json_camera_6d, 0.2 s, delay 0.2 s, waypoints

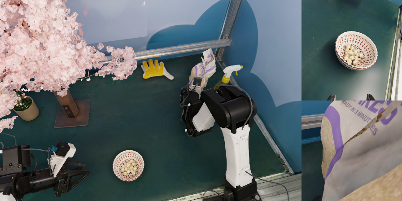R 206 -57 975, 30 -66 69, 95 24 -19, 67. L -213 219 672, 78 -2 63, 58 41 -70, 34. Camera 807, 1 -60 -80
{"right": {"position": [0.206, -0.057, 0.975], "rotation": [0.042, -0.712, -0.701, 0.953, 0.240, -0.186], "gripper": 0.067}, "left": {"position": [-0.213, 0.219, 0.672], "rotation": [0.245, -0.912, -0.329, 0.580, 0.409, -0.704], "gripper": 0.034}}

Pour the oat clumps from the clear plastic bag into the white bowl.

{"right": {"position": [0.206, -0.045, 0.994], "rotation": [0.016, -0.747, -0.665, 0.961, 0.196, -0.197], "gripper": 0.032}, "left": {"position": [-0.212, 0.218, 0.672], "rotation": [0.245, -0.913, -0.326, 0.581, 0.407, -0.704], "gripper": 0.034}}
